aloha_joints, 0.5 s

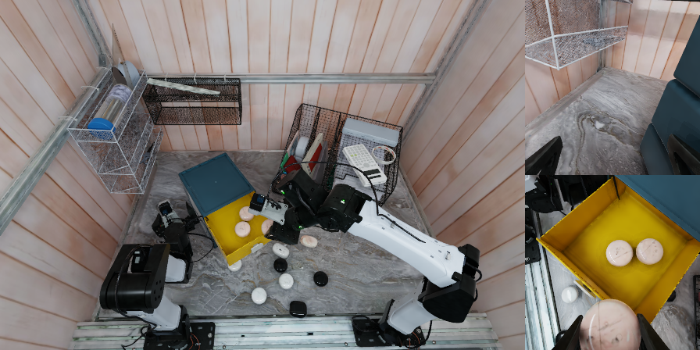R joints 55 92 98 -61 -8 -16, 214 39 263, 20 56 -81, 96 -29 3, 48. L joints 0 91 13 69 -23 -9, 363 370 110, 91 38 -15, 40 -92 7, 97. Camera -111 66 888, 63 -1 -78, -2 -100 0
[-0.008, 1.590, 0.228, 1.206, -0.395, -0.150, 1.00, 0.956, 1.603, 1.709, -1.059, -0.147, -0.282, 0.50]

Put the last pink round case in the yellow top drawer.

[-0.008, 1.590, 0.228, 1.206, -0.395, -0.150, 1.00, 0.969, 1.959, 2.159, -1.179, -0.358, -0.523, 0.45]
